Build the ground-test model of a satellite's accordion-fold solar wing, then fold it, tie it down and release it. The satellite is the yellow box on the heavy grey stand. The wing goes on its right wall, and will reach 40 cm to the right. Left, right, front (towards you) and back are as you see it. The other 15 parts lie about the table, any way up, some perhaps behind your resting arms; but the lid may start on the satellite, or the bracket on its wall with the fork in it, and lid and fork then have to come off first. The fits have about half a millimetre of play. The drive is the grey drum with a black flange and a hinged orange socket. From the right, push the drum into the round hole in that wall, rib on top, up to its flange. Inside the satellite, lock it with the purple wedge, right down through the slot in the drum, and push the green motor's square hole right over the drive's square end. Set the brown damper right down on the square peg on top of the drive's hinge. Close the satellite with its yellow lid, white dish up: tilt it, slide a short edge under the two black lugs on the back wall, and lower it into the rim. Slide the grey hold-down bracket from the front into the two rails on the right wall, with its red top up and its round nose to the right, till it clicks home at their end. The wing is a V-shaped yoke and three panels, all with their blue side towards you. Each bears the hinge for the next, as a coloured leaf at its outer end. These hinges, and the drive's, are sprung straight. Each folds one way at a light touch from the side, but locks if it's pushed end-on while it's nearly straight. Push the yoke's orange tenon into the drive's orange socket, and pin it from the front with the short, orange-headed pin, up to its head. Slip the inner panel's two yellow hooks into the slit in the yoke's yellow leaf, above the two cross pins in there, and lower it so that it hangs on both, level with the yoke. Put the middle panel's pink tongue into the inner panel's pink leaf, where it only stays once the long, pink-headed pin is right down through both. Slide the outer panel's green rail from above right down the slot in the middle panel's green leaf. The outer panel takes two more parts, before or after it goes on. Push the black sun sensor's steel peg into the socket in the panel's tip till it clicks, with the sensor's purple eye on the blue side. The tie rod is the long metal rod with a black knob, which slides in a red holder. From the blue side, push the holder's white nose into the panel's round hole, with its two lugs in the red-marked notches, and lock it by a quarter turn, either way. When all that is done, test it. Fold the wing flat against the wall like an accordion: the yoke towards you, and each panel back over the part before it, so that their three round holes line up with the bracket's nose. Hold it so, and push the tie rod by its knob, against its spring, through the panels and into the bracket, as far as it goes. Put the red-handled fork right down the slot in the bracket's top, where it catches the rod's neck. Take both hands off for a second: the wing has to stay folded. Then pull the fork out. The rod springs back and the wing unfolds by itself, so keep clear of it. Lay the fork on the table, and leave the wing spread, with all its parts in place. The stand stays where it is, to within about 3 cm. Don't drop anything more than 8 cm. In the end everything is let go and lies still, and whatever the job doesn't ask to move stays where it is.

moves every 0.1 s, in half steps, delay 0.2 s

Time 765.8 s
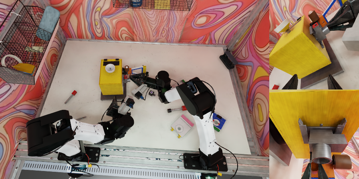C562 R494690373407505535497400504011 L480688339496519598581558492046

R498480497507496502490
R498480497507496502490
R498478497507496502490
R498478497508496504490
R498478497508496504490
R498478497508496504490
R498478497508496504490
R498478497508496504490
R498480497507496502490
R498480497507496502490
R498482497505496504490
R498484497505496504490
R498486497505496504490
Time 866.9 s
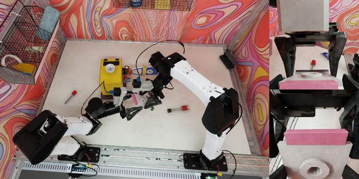C562 R509673326443573463473526593077 L507667326596494529527475407091

L505502504
L500504503
hold
L498502501499498498460
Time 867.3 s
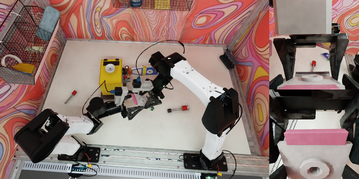C562 R509673326443573463473526593077 L508667326595494529527475407091

L498502501500498500460
L500502500500500500460
L500502500500500500460
L500502500500500500460
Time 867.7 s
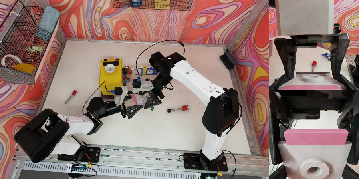C562 R509672326443573463473526593077 L508667327595494530527476407078

hold
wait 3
R500500500500500500515
R500500500500500500515
R500500500500500500514
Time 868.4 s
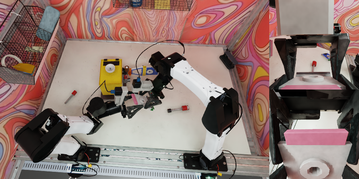C562 R509672326443574463473526593077 L508667327595494530527476407078

hold
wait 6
R512490509
R522478516501502502500
R531460519505502504500
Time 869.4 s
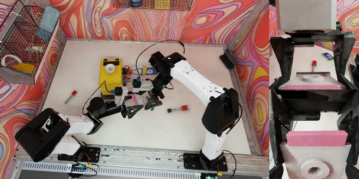C562 R509672326443573463473526593091 L508667327595494530527475407078

R539450519506502505500
R539434513510504510500
R537418503516504515500
R532418496517502517500
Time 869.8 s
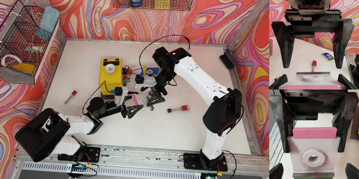C562 R512666329441573466474523594091 L508667327595494530527475407078

R530414490519502519500 L498494511493496498490
R527418490520504520500 L499490523486494495490
R528420487520504520500 L499484533482490493490
R529420481521506519500 L500478547477488492490
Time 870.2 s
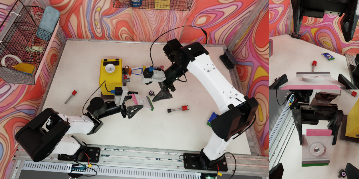C562 R517652329434571475474510596091 L508667327595494530528475407078

R527420480523504521500 L500474554471486491490
R527420480523504521500 L498472561468484491490
R528424477524504519500 L496474562466482491490
R528426474524504519500 L495476564463482490490
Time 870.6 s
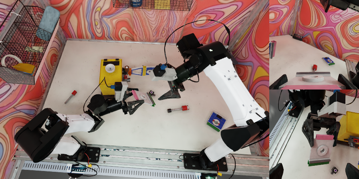C562 R521638325427567486477495597091 L508663332594493535530466411078

R527426470524504519500 L493478562462482488490
R528428467526504518500 L489476563461482487490
R527430465526504518500 L489474563461482487490
R525436469525504517500 L487472559462482486490
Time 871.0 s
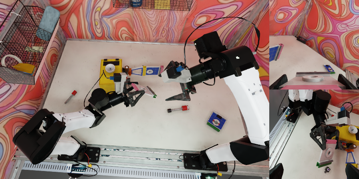C562 R526625318420561496481480596091 L509659339590493543535452419078

R520450490531502515500 L485464563460480482490
R516464511537502513500 L481458569457478479490
R504494552542500509500 L476452572455476476490
R495518588546500506500 L471450571455476476490
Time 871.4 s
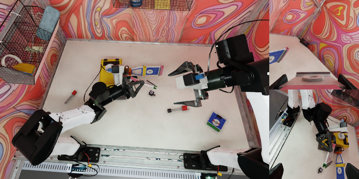C562 R531614311416553507485465592091 L508654347586494551537438431078

R491524589537500503500 L475466553464482482490
R490528602543500501500 L474466549463482480490
R492528608549500499500 L471466549462480478490
R496528595540502498500 L475468543469484481490
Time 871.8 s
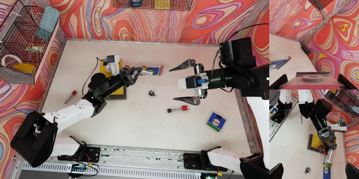C562 R531615317414549514486449585091 L505646356580494560535424446078

R499530600546504496500 L469456545469480478490
R501532609552506496500 L464452546465480473490
R505544618558508494500 L460442547462476468490
R506540620562508494500 L456438548462474466490
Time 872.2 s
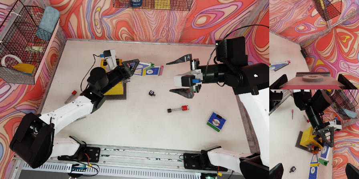C562 R529618326413545521484435575091 L502641362574497567532414461078

R510532614567508493500 L477454537460478462490
R512526611570508493500 L499476528459482461490
R514528604571510492500 L528506514459486458490
R516528600571510492500 L552526506459488458490
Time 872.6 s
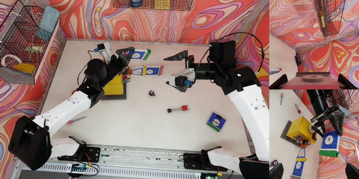C562 R530626338414541531484420558091 L498632368565496576520405477078

R518522589568512492500 L563536501462490458490
R521512579564512493500 L552526504469488458490
R519502566552512494500 L530506507478486464490
R514500557545512494500 L520498507485486466490
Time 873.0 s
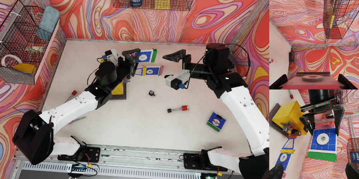C562 R531633348416534542482409537091 L507637367563501578504400497078

R511500552541512495500 L518496504489488471490
R508510548535512494500 L520498503489492476490
R508510541526510495500 L515500504491494482490
R503506538519510496500 L509500506494494485490
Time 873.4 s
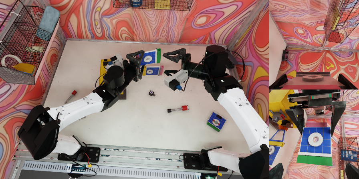C562 R531634353417527549480404520091 L511639366559499581491401505078

R500510537515508497500 L508498504496496488490
R496516538510508497500 L510500503494496489490
R491520539508508497500 L512504503494498489490
R488520538506508498500 L514508502493498490490
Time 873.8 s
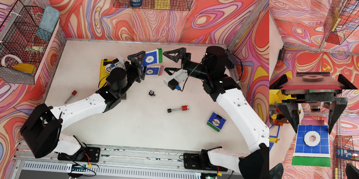C562 R531633355418524552480403513091 L513639365557498582485401508078

R493516535506508498500 L512508503494498492490
R499512533506508498500 L508504504495498494490
R504510529507510500500 L505502506
R504508529507508500500 L505502506
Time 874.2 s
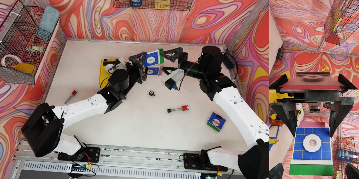C562 R529635357418524552479403513091 L514639365556498583482402509078

R503510528506508498500 L505502506
R503512525504508499500 L505502506
R503514525504508499500 L506502505
R503512525504508499500 L506502505
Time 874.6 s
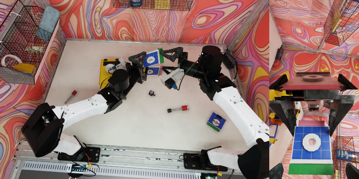C562 R529634357418524552479403512091 L514639365555498583481402510078

R503514525504508499500 L506502505
R503514525503508498500 L506502505
R503514525502508499500 L506502505
R503516525502508499500 L506502505
R503514525502506499500 L505496504
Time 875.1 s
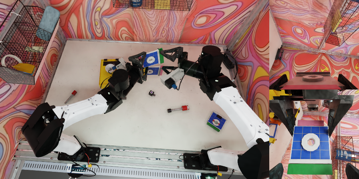C562 R529634357418523553479403511091 L514640365555498583481402510078

R503516525502506499500 L502492503
R503516525502506499500 L501488502
R504514522503506498500 L501488502
R504512522503506498500 L501488502
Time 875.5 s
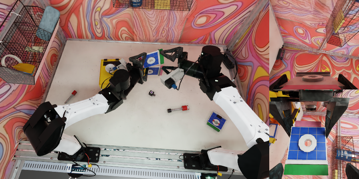C562 R529634357418523553479403511091 L514641365555499583481402511078

R504512522503506498500 L501488502
R504514522503506498500 L501488502
R504512522504506499500 L501488502
R504512522504506499500 L501488502
R504512522503506498500 L501490502
R504512522503506498500 L501494502
R504514522503506498500
R504512522504506499500
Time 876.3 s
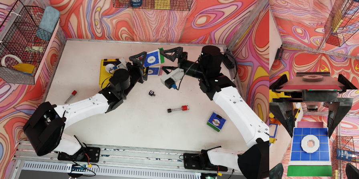C562 R529634357418523553479403511091 L515640365555498583480403511078

R504514522503506498500
R504514522503506498500
R504514522503506498500
R504514522503506498500
R504512522503506498500
R504512522504506499500
R505506516503506500500
R504504512
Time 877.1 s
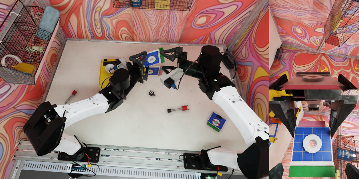C562 R529635359419524553479403512091 L515640365555498583480403511078

R504506509
R503506508
R503508508
R503508508
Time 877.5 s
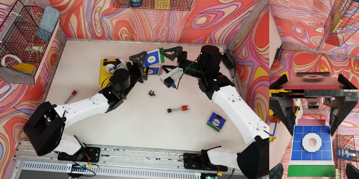C562 R529635359419523554479403511091 L515640365555498583480403510078

R503508508
R503508508
R503508508
R503508508
R502508506
R502506506
R501504504
R500502503
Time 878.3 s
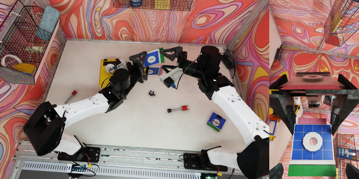C562 R529636360420523555479403510091 L515640365555498583480403510078

R501502502
hold
hold
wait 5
R489506508
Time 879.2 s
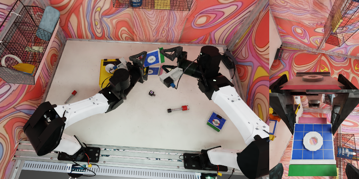C562 R529636360420523556479403510091 L515640365555498583480403510078

R476510515498498501500
R470510520
R469504518
R475490516
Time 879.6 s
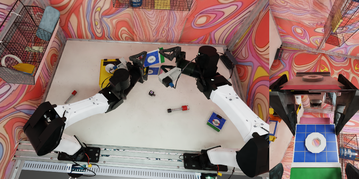C562 R528638361420524555479403512091 L515640366555498583480403510078

R480482517 L502498496
R483476517506500501500 L502498496
R484474519506502501500 L502498496
R487476517506502501500 L505498494
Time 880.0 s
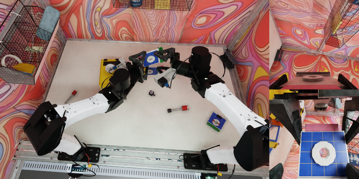C562 R524641363419525552479403514091 L514640366553498585480403510078

R487478517506504501500 L510498490501508502490
R487480517506504501500 L512498489501508502490
R489482518506504501500 L512498489501508502490
R493482518506506501500 L512498489501508502490
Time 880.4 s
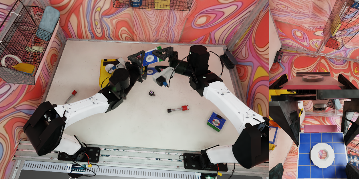C562 R522641364418525552479403513091 L513640367552498585479403510078

R497482517506506501500 L513498488501510502490
R499482516506506501500 L515498487501510502490
R499484516504506499500 L513498488501510502490
R499484516503506500500 L513498488501510502490
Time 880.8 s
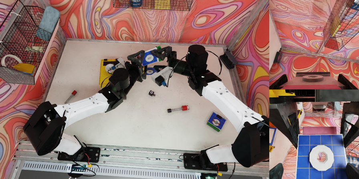C562 R521641364418524551479403512091 L512640367551498586479403510078

R499484516504506499500 L513498488501510502490
R499484516504506499500 L513498488501510502490
R499484516504506499500 L515498487501510502490
R499484516503506500500 L513498488501510502490
R499484516503506500500 L513498488501508502490
R501484514503506500500 L513498488501508502490
R503486515503506500500 L515498487501508502490
R503486515503506500500 L515498487501508502490
R503486515503506500500 L515498487501508502490
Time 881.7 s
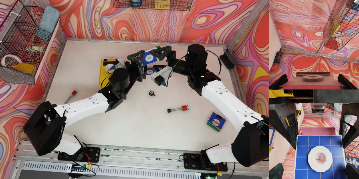C562 R520640364417524551479403512091 L512640367551498586479403510078

R503486515503506500500 L515498487501508502490
R503486515503506500500 L515498487501508502490
R505488514503506500500 L515500487501508502490
R506492511503506500500 L515500487501508502490
R504494509503506500500 L515502487501510502490
R504494509503506500500 L515502487501510502490
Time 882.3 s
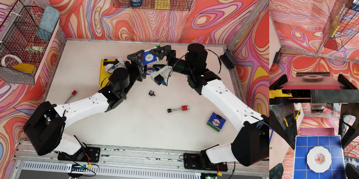C562 R520640364417524551479403512091 L512639368551498586479403510078

R504494509503506500500 L515502487501510502490
R506494511503506500500 L515502487501510502490
R506494511503506500500 L515502487501510502490
R506494511503506500500 L515502487501510502490
R504494509503506500500 L515502487501508502490
R504494509503506500500 L513502488501508502490
R506494511503506500500 L513502488501508502490
R506494511503506500500 L513502488501508502490
R506494511503506500500 L513502488501508502490
R504494509503506500500 L513502488501508502490
R504494509503506500500 L515502487501508502490
R504494509503506500500 L513502488501508502490
R506494511503506500500 L513502488501508502490
R506494511503506500500 L513502488501508502490
R506494511503506500500 L513502488501508502490
R504494509503506500500 L513502488501508502490
R504494509503506500500 L513502488501508502490
R504494509503506500500 L513502488501508502490
R506494511503506500500 L515502487501508502490
R506494511503506500500 L513502488501508502490
R506494511503506500500 L513502488501508502490
R506494511503506500500 L513502488501508502490
R504494509503506500500 L513502488501508502490
R504494509503506500500 L513502488501508502490
R504494509503506500500 L513502488501508502490
R506494511503506500500 L513502488501508502490
R506494511503506500500 L513502488501508502490
R506494511503506500500 L513502488501508502490
R504494509503506500500 L513502488501508502490
R504494509503506500500 L513502488501508502490
R504494509503506500500 L513502488501508502490
R506494511503506500500 L513502488501508502490
R506494511503506500500 L513502488501508502490
R506494511503506500500 L513502488501508502490
R504494509503506500500 L513502488501508502490
R504494509503506500500 L515502487501508502490
R504494509503506500500 L515502487501508502490
R506494511503506500500 L513502488501508502490
R506494511503506500500 L513502488501508502490
R506494511503506500500 L515502487501508502490
R504494509503506500500 L513502488501508502490
R504494509503506500500 L513502488501508502490
R506494511503506500500 L513502488501508502490
R506494511503506500500 L513502488501508502490
R506494511503506500500 L513502488501508502490
R504494509503506500500 L513502488501508502490
R504494509503506500500 L513502488501508502490
R504494509503506500500 L513502488501508502490
R506494511503506500500 L513502488501508502490
R506494511503506500500 L515502487501508502490
R506494511503506500500 L513502488501508502490
R504494509503506500500 L513502488501508502490
R506494511503506500460 L513502488501508502490
R506494511503506500460 L513502488501508502490
R506502508499506498460 L513500488503508500490
R504500509502506499460 L513506488500508503490
R506502508502506499460 L513504488500508500490
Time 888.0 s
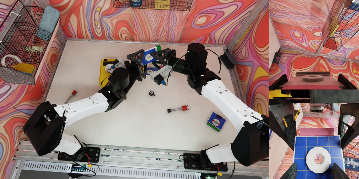C562 R519639364417523551480403511048 L512639368551497586479403509078

R506504508500506497472 L515500487499508498490
R505502496502502499493 L520498483500510497490
R502504493 L518494484501510494490
R502504493 L518494484501510494490
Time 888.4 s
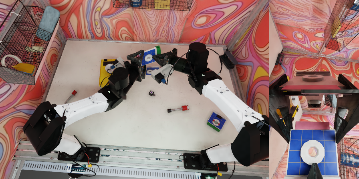C562 R521638366419523554480403511000 L512641368551499586482402510078

R502504493 L518494484501510494490
R501504494 L518494484501510494490
R501504494 L518494484501510494490
R501504494 L518494484501510494490
R502504493 L518494484501510494490
R502504493 L517494485501510494490
R501504494 L517494485501510494490
R501504494 L518494484501510494490
R502504493 L518494484501510494490
R501504494 L518494484501510494490
R502504493 L518494484501510494490
R501504494 L517494485501510494490
R501504494 L518494484501510494490
R502504493 L518494484501510494490
R501504494499500498540 L517494485501510494490
R501504494499500498540 L517494485501510494490
R501506494499500498540 L517492485501508494490
R502518496498500497540 L512480489503506490490
R502520496496500495540 L512476489504506489490
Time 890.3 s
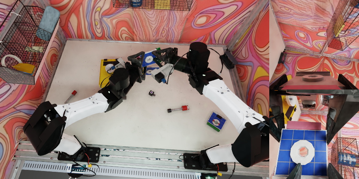C562 R521636366419521554481402510043 L512643368552502585484402511078

R503526498496500495526 L510468490508504487490
R503530500495502494510 L507462492508504484490
R504530502495502494500 L507462492508502484490
R504530502495502494500 L505462494507502482490
